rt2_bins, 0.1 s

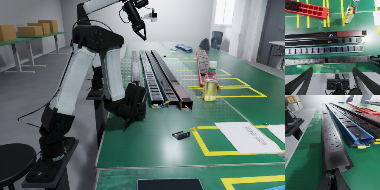R 235 37 21, 9 92 -38, 99 -11 -3, 8. L 271 356 314, 46 1 -89, 0 -100 -1, 95. Camera 269 -826 407, -1 94 -34, 100 1 0

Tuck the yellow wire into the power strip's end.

0 129 121 130 127 128 129 203 128 128 128 128 128 128 0
